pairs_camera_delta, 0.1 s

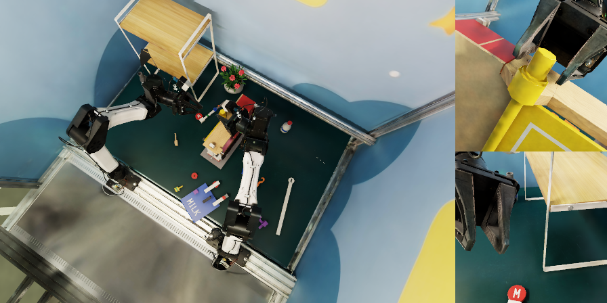R -19 -154 826, -74 -53 41, 64 -75 17, 41. L -122 -178 858, 95 32 -3, -26 72 -64, 30. Camera 1007, 1 -21 -98

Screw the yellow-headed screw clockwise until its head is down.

R: position x=+1 y=-1 z=+1 rotation rx=+0.0 ry=+0.1 rz=+0.0 grip=-5 | L: position x=+0 y=+0 z=+0 rotation rx=+0.0 ry=+0.0 rz=+0.0 grip=+1
